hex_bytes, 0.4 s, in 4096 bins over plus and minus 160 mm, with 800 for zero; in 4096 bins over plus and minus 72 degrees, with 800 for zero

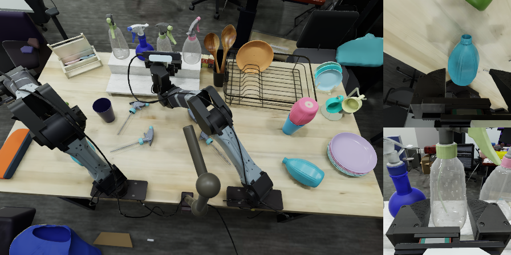R -110 690 772, 4 -2 100, 100 0 -4, 69. L -456 746 386, 13 98 -17, 75 2 66, 92. Camera 849, 1 87 49, 100 -1 0

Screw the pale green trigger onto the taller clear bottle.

8058017FA8058057FCAEB7F68017FD8038017FB000
